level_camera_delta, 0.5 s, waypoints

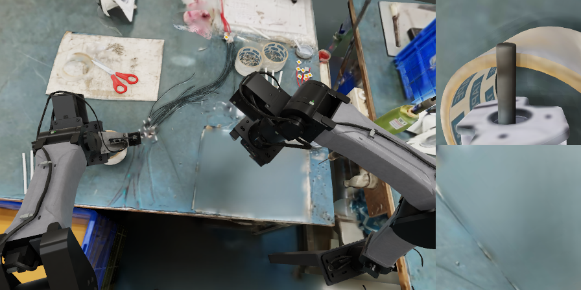R 139 570 246, -15 97 17, 72 22 -65, 54. L -228 684 280, -5 91 41, 18 41 -89, 8. Camera 744, 12 91 39, 99 -13 0

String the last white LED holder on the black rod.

R500500500500500500501 L500493496500500500510
